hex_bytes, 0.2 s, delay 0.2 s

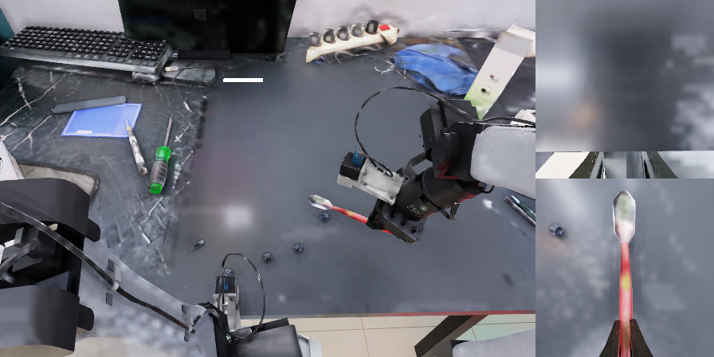R 184 511 334, -33 91 23, 48 -4 87, 9. L -52 626 155, 0 94 33, 100 -1 3, 33. Camera 571, 1 77 64, 100 -2 0

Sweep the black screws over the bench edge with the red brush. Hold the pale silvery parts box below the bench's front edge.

7EF7BE8207F78057F8FFF83E8057FE800800800FFF
